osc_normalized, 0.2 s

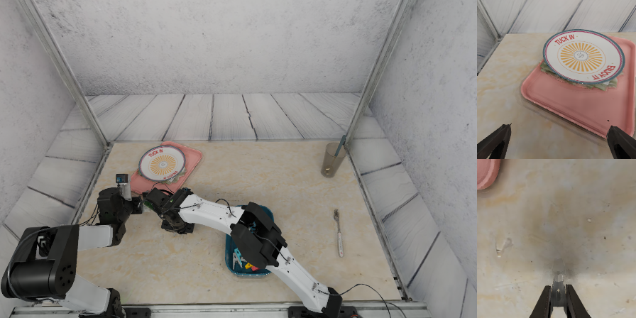R 285 149 41, 28 14 -95, -9 -98 -17, 17. L 390 326 89, 89 5 -45, 4 -100 -2, 93. Camera -153 -57 875, 67 0 -74, -1 -100 0

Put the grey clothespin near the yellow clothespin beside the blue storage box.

[0.000, -0.002, 0.002, -0.009, -0.007, 0.000, 1.00, 0.000, 0.000, 0.000, 0.000, 0.000, 0.000, -1.00]
